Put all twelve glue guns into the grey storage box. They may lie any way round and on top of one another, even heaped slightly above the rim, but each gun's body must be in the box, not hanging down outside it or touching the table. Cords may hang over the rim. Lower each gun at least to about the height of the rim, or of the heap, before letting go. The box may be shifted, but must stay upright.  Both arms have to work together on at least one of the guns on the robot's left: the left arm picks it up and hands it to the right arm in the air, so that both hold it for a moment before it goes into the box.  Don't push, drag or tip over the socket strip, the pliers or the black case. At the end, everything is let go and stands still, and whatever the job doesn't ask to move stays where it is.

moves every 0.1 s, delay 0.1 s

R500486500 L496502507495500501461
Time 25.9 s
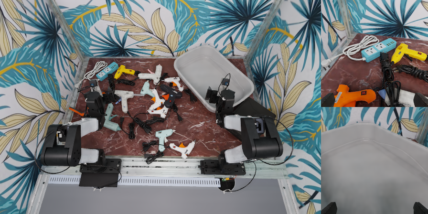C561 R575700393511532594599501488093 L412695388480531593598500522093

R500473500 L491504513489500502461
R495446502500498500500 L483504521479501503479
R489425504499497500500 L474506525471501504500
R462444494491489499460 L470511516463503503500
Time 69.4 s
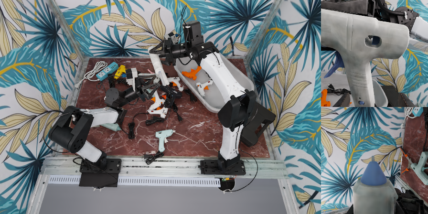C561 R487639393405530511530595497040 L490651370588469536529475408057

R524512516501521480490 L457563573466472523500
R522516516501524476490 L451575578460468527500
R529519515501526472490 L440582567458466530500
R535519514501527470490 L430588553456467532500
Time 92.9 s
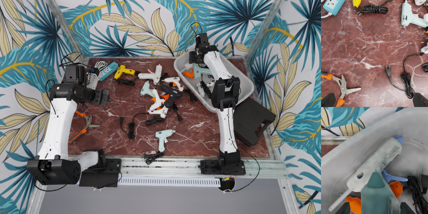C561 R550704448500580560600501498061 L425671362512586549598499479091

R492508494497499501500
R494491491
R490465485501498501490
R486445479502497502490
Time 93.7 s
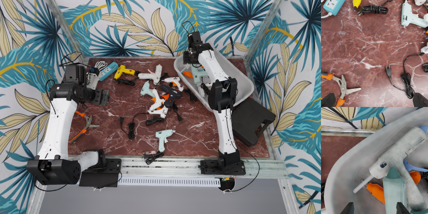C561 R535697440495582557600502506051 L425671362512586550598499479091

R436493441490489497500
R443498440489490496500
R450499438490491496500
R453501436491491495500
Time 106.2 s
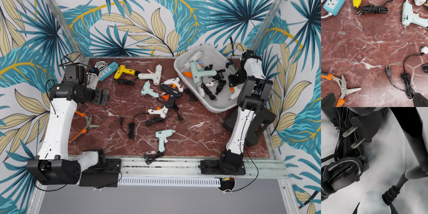C561 R605724413497599516592496540038 L425671362512586550598499479091

R494503492497500503500
R493503490496500504500
R493503489496500504500
R493490488497500503500
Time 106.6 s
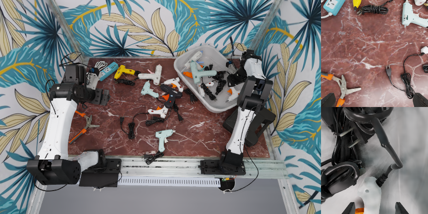C561 R605724414497598518591495540048 L425671362512586550598499479091

R495476489499500502500
R498451492503500501500
R499432495506500500500
R498420498508501499500
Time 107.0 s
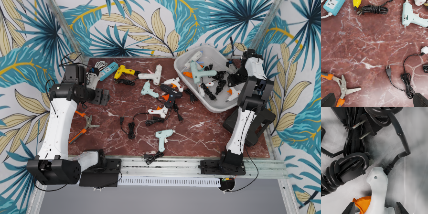C561 R604719412496599516591497540048 L425671362512586550598499479091

R495418498508501499500
R472433496504505500518
R450451494500510502518
R425477491495515503509
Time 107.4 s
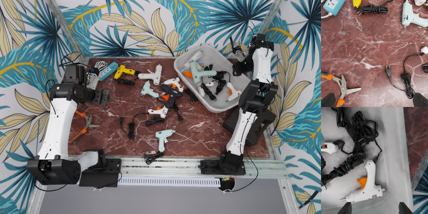C561 R603694414499596528592491537061 L425671362512586550598499479091

R411493491493518503500
R412502487493523502500
R419506484494526501500
R425506480496529500500
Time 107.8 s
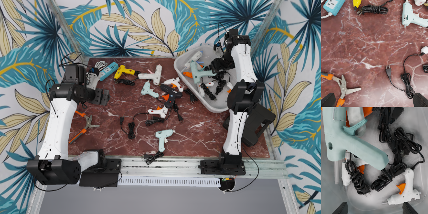C561 R572691413497597522596496529066 L425671362512586550598499479091

R426504478499529499500
R427502474501529498500
R427501473504529498500
R430503469506530499500
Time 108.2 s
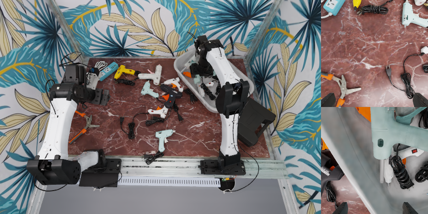C561 R545695404502599516600497509066 L425671362512586550598499479091

R434506466507530499500
R439508463509530499500
R442508463511529500500
R457507470511526500500
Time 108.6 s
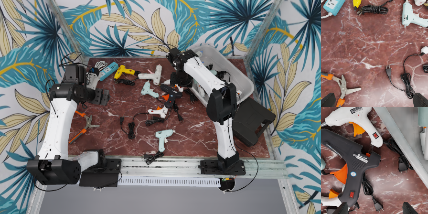C561 R520699390507598517599495489066 L425671362512586550598499479091

R470503479511522501500
R488498494509517501500
R499495503508512500500
R504493508507508499500
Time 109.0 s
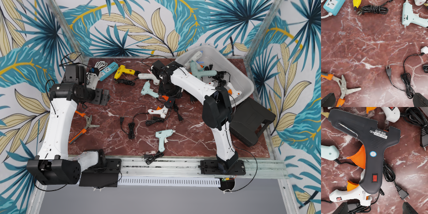C561 R509702381509598520596497473066 L425671362512586550598499479091

R505494507506506498500
R505495506505504498500
R505495505504503498500
R504496504503502498500
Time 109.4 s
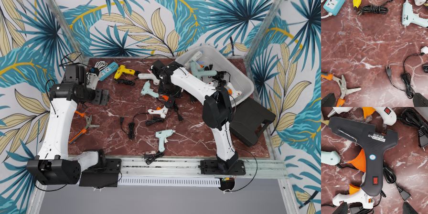C561 R509701382510597523595497469066 L425671362512586550598499479091

R503497502
R502498501
hold
hold
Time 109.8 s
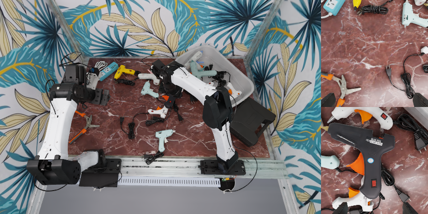C561 R510701383512596525594497467066 L425671362512586550598499479091

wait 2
R498512499496499502500
R497525499492499503500
R496541496487498505500
R496556494483497505500
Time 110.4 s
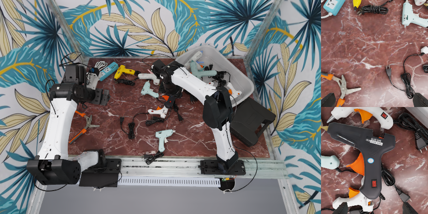C561 R510702383511597523594498467066 L425671362512586550598499479091

R495562494485496504500
R493561494488496503500
R492553496492496502500
R491545499495497503500
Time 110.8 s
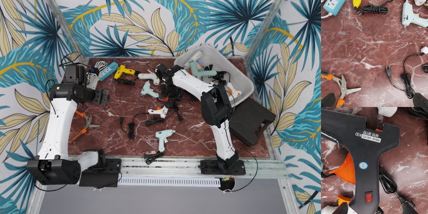C561 R512715382508599513594497467066 L425671362512586550598499479091

R492534500496497502500
R495528498496498501500
R495522497496498501500
R497520495495498500500
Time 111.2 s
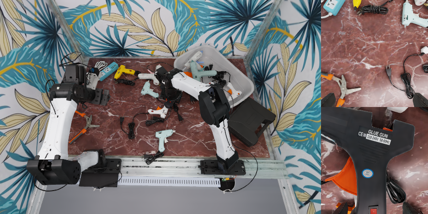C561 R510720383506599513595499468066 L425671362512586550598499479091

R498520494494498500500
R499520494494498499500
R499518494495498499500
R500512496497499499500
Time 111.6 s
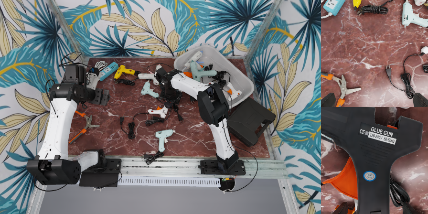C561 R510723382506599511595498469066 L425671362512586550598499479091

R500504498
hold
hold
hold
R500499500500500500460
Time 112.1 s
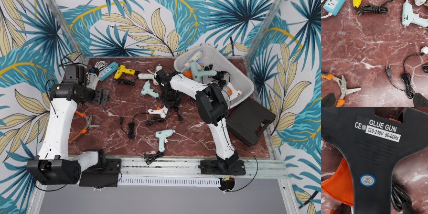C561 R510725381506599509595497469066 L425671362512586550598499479091

R500499500500500500460
R500499500500500500460
R500499500500500500460
R500499500500500500460
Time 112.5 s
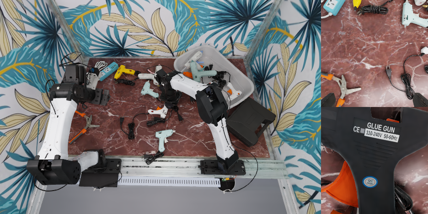C561 R510725382505599509595498469044 L425671362512586550598499479091

R500499501500500500460
R500487501 L504498512499500500462
R500475500 L508495525498500500462
R500459501 L519494548496499500480
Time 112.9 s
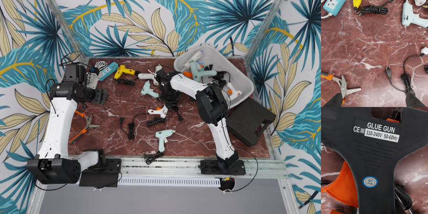C561 R510724381506599508595497469044 L425670363512586549598498479064

R498448502 L529494563496499500500
R500432503503501501490 L539502571495497500500
R503421502504501502490 L542509572496495500500
R512413509509504505490 L548517567496495500500
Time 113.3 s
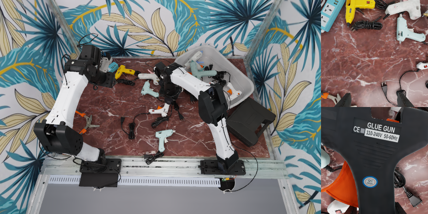C561 R508710383504599509595499469044 L436670384513589544597497477054

R522410516512507507490 L551523563497494500500
R533409519516510509490 L555530556497494501500
R541403524521512512490 L558536551498494502500
R543401520524512513490 L560543543498495502500
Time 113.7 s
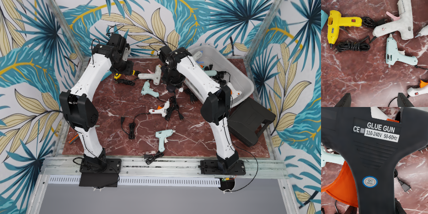C561 R513689389499598518593508464044 L454678405512591540598497478054

R541400516526511513490 L561547538498495502500
R532414511524509511490 L560551530498495502500
R525431507520507508490 L559553524499494502500
R514454502514504505490 L546546513499495503500
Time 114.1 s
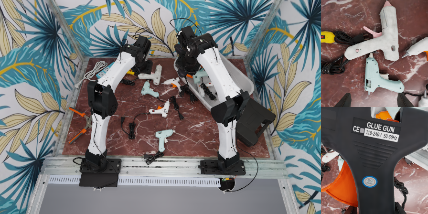C561 R525665395492593537586525456044 L476694417511592538598497479054

R507469502510502503490 L534537508499495503500
R505475502509502503490 L516519504500496502500
R504475502509502503490 L505507503501496502500
R503475503510502503490 L496503501500496502500
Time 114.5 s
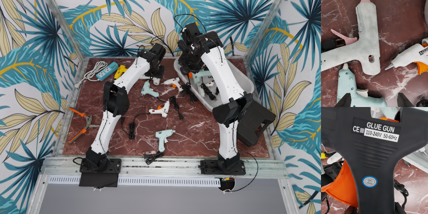C561 R527662395492592539586527456044 L488704419509592537598498480054

R503475503510501503490 L497503500500497502500
R503476503509501503490 L497503500
R501481504508501503490 L497504500
R499490504505501502490 L498504499
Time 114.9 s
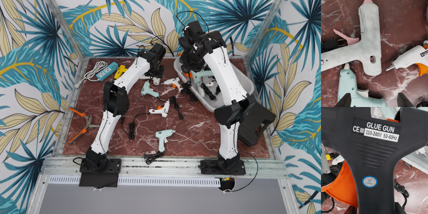C561 R528657394490589544585530457044 L488704420508592538598499482054

R498498505 L499504499
R499502504 L500504498
R499503502 L500504498
R499504500 L501504498
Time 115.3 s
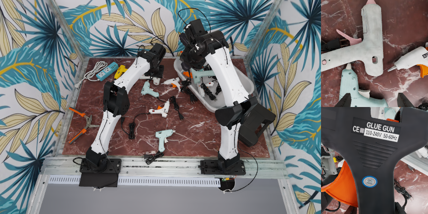C561 R528655395489587548584534458044 L487704420507592538599500484054

R499504500 L501503499
R500504500 L501502499
R500502500
R500502500
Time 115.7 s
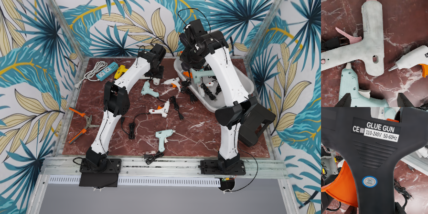C561 R528655396490587548584533457044 L487705420506593537599500484054

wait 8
R507502503499494496490 L500512503499500500495
R514503506500489492490 L501524506497499500495
R527505511501479486490 L501531507497499500500
R537507514501471481490 L502533506497499500500
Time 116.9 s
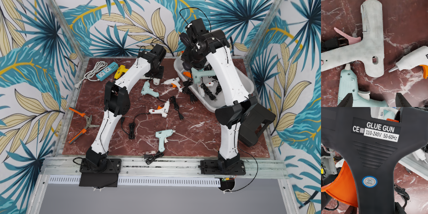C561 R531655397491587548587530461044 L488708420506593537599500484050

R543508514501463477490 L500529504497498500500
R545510513501457474490 L500525505498498499500
R544510511500454473490 L499526505498498499500
R543511510500452473490 L499525505
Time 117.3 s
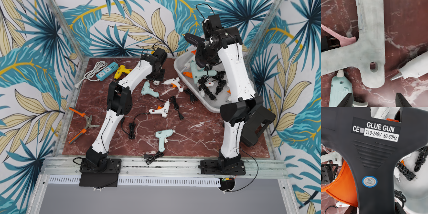C561 R547656402496588548599511488044 L488715422505594535599501485050

R543510508499450474490 L498523505
R543512506498450474490 L498523504
R543511504498449475490 L497524503
R543511502497449476490 L497525502497499500500
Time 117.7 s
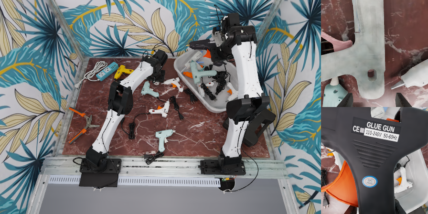C561 R565657404501588547595484529044 L489719423505593535599501485050

R542511500497449477490 L497525502497499500500
R542512499497449477490 L497523503
R541512496496448478490 L497518504
R540513495496448479490 L498514506
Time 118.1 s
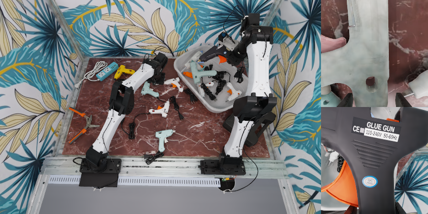C561 R584659404504589545568464565044 L489725423503594533599502485050

R539521494493448481490 L498511505
R539531492490448483490 L498511503
R525557492481456492490 L498510501
R512578492474465501490 L498509500
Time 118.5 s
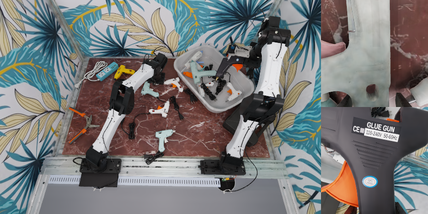C561 R601663401505591541526459587044 L489726424504594534599501486050

R498589494472477508490 L498509500
R488591492471485512490 L498509500
R486584489475491512490 L498509500
R487575489479495511490 L498508499
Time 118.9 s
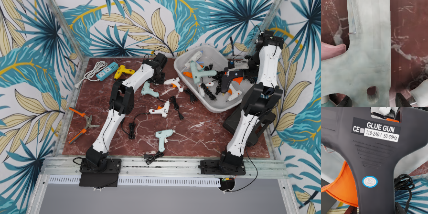C561 R606688401498598517507483598044 L488727425504594535599501486050

R487558489485497510490 L499506498
R487546491489498508490 L500503498
R487537492493498507490 L500501497
R487533492494498507490 L501501497
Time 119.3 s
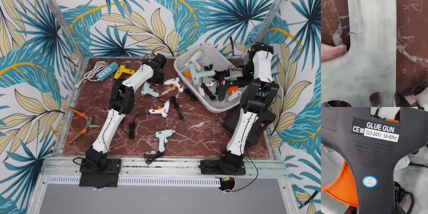C561 R606705400495600506506495600044 L488728425505594534599500486050

R487524491495498507490 L501501498
R487514492496498506490 L501498499
R487509491495498506490 L501498499
R487506490495498507490 L501498499
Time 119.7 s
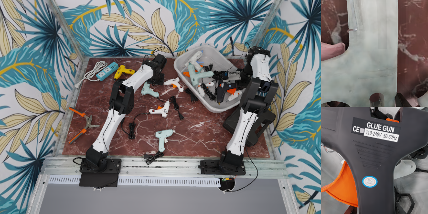C561 R606711401495600505505495600044 L488729425504594533599500486050

R486505488494498507490 L501498500
R486505488494498507490 L501498500
R487505488494499506490 L501498500
R489505489494499505490 L501497500
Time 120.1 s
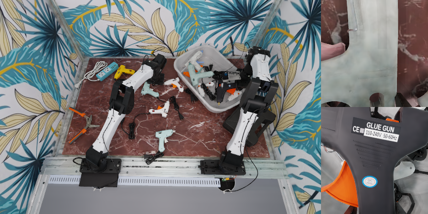C561 R605711401493600505505495600044 L488729425504594533599500486050

R492505491495499504490 L501498500
R494505493496500503490 L500498501
R497504495497500502490 L500498501
R499502498 L500498501
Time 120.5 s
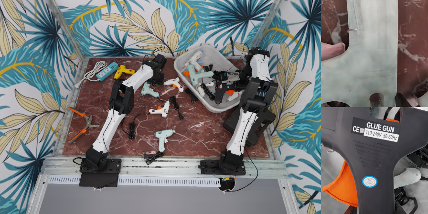C561 R603712399489599502504499600044 L488729425504594533599500486050

L501498500
L501498501
R501499501 L500498501
R501498502 L500498501
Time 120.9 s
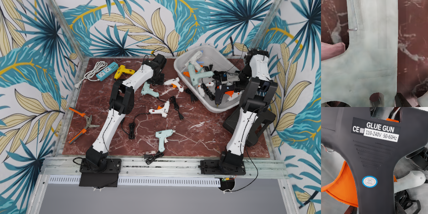C561 R602713398488599500504501600044 L488729425504594533599500486050

R501498502
R501498502
R501498501
R501498501
R501498501
R501498501
R501498501501500499522 L500500500500500500460
R501499501501500499522 L500500500500500500460
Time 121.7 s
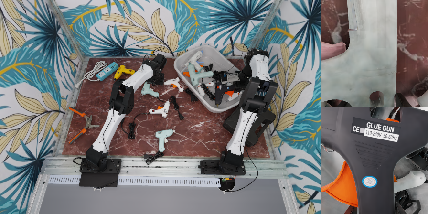C561 R602713398488599500504501600044 L488729424504594533599500486045

R501499501501500499520 L500500500500500500460
R501499501 L500500500500500500460
R501499501 L500500500500500500460
R501499501
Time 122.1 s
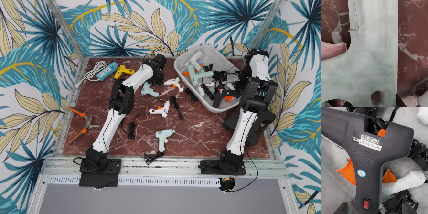C561 R602713398488599500504501600065 L488729424504594533599500486041

R501486502504500499500 L500487500501500499490
R502473502506500498500 L500474500502500499490
R501451502511501497500 L500457500504500498490
R500431502515502497500 L501441502507500496490
R487422496523506499500 L501417504514500494490
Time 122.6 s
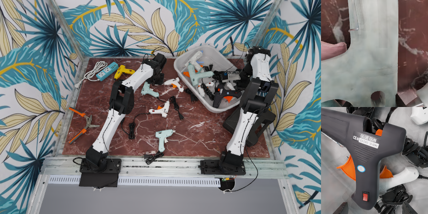C561 R602707399489599505504496600065 L487727423504595530599500486041

R474423490528510502500 L502391505520500491490
R461445479529513508500 L503368506525499488490
R455463481532514511500 L504360507528499486490
R450479481533515518500 L506368497527498479490
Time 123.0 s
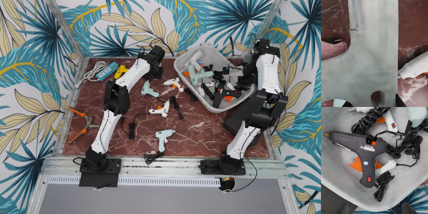C561 R593685390490595529512472595065 L487706422510591539599496486041

R446482485535515523500 L508380486524497472490
R442475489537513530500 L509400469520498465490
R439467491537511536500 L512411461519499458490
R437462491534507541500 L512423452518502454490
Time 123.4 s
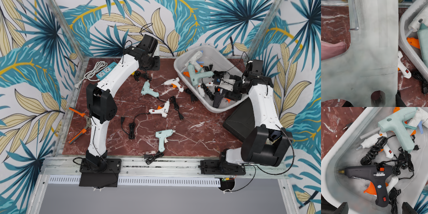C561 R575683377477580555531452582065 L487679413527582551596475488041

R436461488531503545500 L515428449518504451490
R436460486526498547500 L519423447517508447490
R436459482523494548500 L520416445517511444490
R437456480519489549500 L521409441515516442490
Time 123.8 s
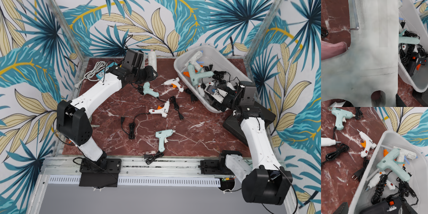C561 R554678368452549573553450568065 L487673391556565551580441489041

R438455477516486549500 L519406434515521443490
R441454476513482547500 L518404427513527446490
R444452474511480545500 L516405419513532449490
R450450474510480542500 L513407414512536456490
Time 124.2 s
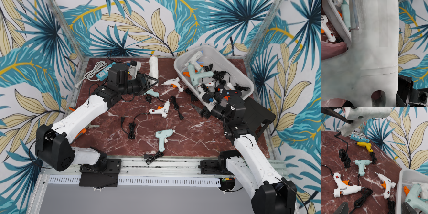C561 R532673358426515566560469574065 L491660371586531540540410483041

R455451474508480539500 L510410409512538461490
R461451475508480536500 L507421420514534470490
R466451474508480534500 L503434430515529477490
R477454477509484530500 L498451452515519484490
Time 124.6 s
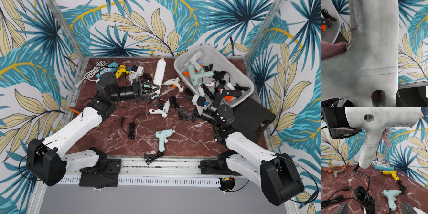C561 R515669351412491546547489588065 L495643350599501512503402480041

R486457478509488525500 L495465470514511489490
R498460484510494519500 L494473480513505491490
R504468489509497514500 L494477485513503492490
R506478495507500510500 L494478487513502493490
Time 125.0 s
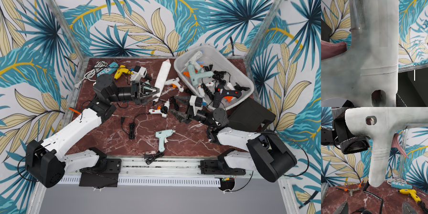C561 R508662346409474533536494593065 L496638344600494501494402480041

R505486497505501507500 L494478487513501493490
R505489498503501505500 L495479489513500493490
R505490498503501504500 L496483492511500494490
R504493499502501503500 L498488496508500496490
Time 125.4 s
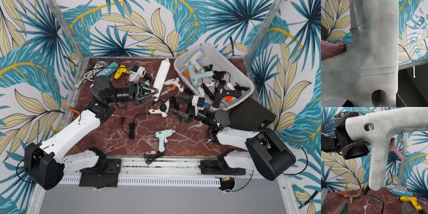C561 R508659345410469531535493593065 L494635341600491499491404475041

R504495500502502503500 L500494499505500498490
R503497501 L500498501
R502499502
R501501503
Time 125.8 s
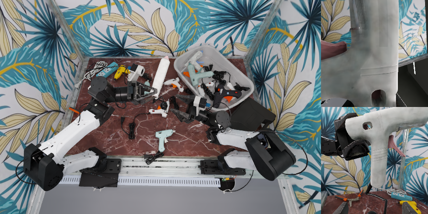C561 R509657344411466531536492593065 L494632340599488497488406470041

R500502502 L501501502
R500503502 L501501502
R499503501 L501501502
R499503501 L501501501
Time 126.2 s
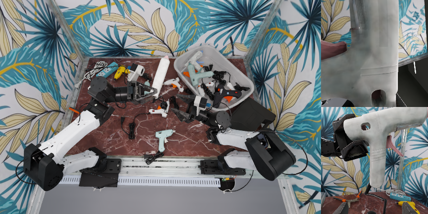C561 R509657345412465532537492593065 L494632340599488497488406468041

R499502501 L501501502
L501501501
hold
hold
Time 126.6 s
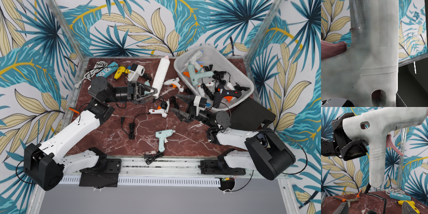C561 R509657345412465532537492593065 L494632340599488497488406469041

hold
hold
hold
hold
hold
